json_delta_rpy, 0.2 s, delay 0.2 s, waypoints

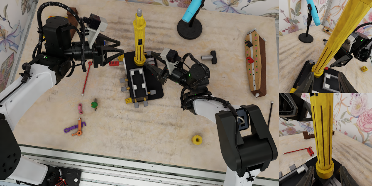R 456 3 118, 41 91 -3, 91 -41 -3, 44. L 447 112 198, 34 -91 -25, -83 -41 37, 42. Camera 159 1 764, 25 4 -97, 13 -99 -1

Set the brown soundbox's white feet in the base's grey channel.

{"right": {"position": {"x": -6.1, "y": -3.4, "z": 16.9}, "rotation": {"roll": 1.0, "pitch": -2.5, "yaw": 0.8}, "grip": 0.49}, "left": {"position": {"x": 0.7, "y": 0.2, "z": 0.6}, "rotation": {"roll": 0.2, "pitch": -0.1, "yaw": -0.2}}}
